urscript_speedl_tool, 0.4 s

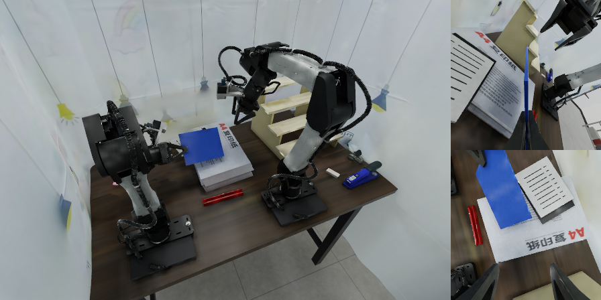R 34 456 660, -49 87 -5, -9 1 100, 60. L -147 524 561, 88 16 45, 43 -70 -58, 3. Camera 678, -1 68 73, 100 1 0

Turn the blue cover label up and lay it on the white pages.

speedl(in_tool([0.000, 0.000, 0.000, 0.00, 0.00, 0.00]), a=5) # right
rq_move(92) # right
speedl(in_tool([0.056, -0.065, -0.016, 0.18, 0.06, 1.73]), a=5) # left
rq_move(255) # left
